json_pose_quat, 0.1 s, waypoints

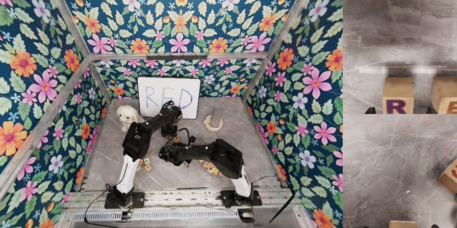R 256 -54 57, 57 -46 -68, -62 -78 0, 51. L 356 70 51, -2 1 -100, -1 -100 -1, 45. Camera -100 61 875, 62 -1 -79, -2 -100 0
{"right": {"position": [0.256, -0.054, 0.057], "rotation": [0.134, 0.865, -0.301, 0.378], "gripper": 0.051}, "left": {"position": [0.356, 0.070, 0.051], "rotation": [0.005, -1.000, 0.004, 0.011], "gripper": 0.045}}

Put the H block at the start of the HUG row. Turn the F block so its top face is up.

{"right": {"position": [0.256, -0.055, 0.068], "rotation": [0.113, 0.893, -0.306, 0.309], "gripper": 0.052}, "left": {"position": [0.352, 0.076, 0.076], "rotation": [0.001, -1.000, 0.000, 0.006], "gripper": 0.046}}
